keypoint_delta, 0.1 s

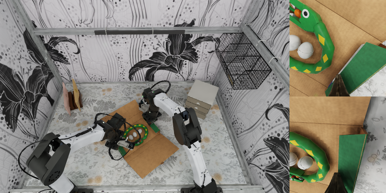R 24 873 497, -18 98 -13, 77 22 59, 0. L -145 872 374, 18 97 15, -38 20 -90, 0. Camera 910, 0 78 63, 100 0 0

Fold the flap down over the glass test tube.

R500500499504500501505500501 L498500498498501496498502496
